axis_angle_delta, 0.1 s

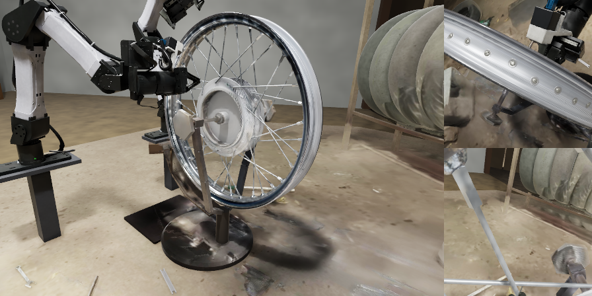R 320 111 502, 6 100 -2, 98 -6 21, 0. L 196 179 684, 72 -41 -56, -69 -46 -55, 92. Camera 947 -460 593, -64 70 -33, 73 68 3

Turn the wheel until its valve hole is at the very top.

right position: -0.4 0.0 -0.7; rotation: -0.01 -0.99 0.13 3.1
left position: 0.0 0.0 0.0
